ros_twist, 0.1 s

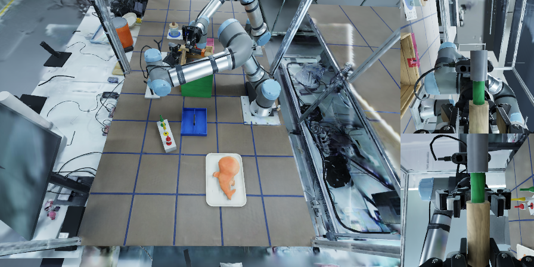R 516 196 357, 33 95 0, 0 0 -100, 24. L 566 202 355, -34 -94 -1, 1 -2 100, 46. Camera 455 1131 1014, -2 -48 -87, -100 -1 3

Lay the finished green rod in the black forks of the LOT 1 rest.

right_twist: {linear: {x: 0.000, y: 0.000, z: 0.000}, angular: {x: 0.00, y: 0.00, z: 0.00}}
right_gripper: {position: 0.000}
left_twist: {linear: {x: -0.004, y: -0.005, z: 0.001}, angular: {x: 0.00, y: 0.00, z: 0.00}}
left_gripper: {position: 0.046}
